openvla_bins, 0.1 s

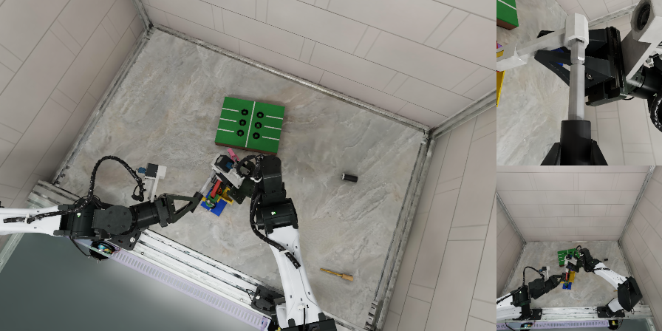R -72 17 806, -75 -33 57, -53 81 -23, 21. L -139 89 742, 89 -24 39, 40 0 -92, 21. Camera 1012, 0 -26 -97

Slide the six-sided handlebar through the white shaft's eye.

128 128 128 128 128 128 0 129 127 128 128 127 127 0
